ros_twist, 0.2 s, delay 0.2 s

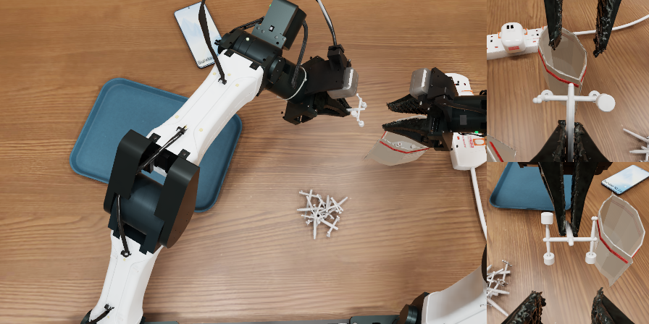R 346 -220 187, 26 79 -55, 95 -30 2, 28. L 371 -139 170, -22 -82 -52, -97 24 3, 4. Camera 30 40 900, 32 -1 -95, -3 -100 0

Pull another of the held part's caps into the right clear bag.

right_twist: {linear: {x: 0.004, y: 0.064, z: 0.027}, angular: {x: -0.02, y: -0.01, z: 0.07}}
right_gripper: {position: 0.028}
left_twist: {linear: {x: 0.000, y: 0.000, z: 0.000}, angular: {x: 0.00, y: 0.00, z: 0.00}}
left_gripper: {position: 0.000}
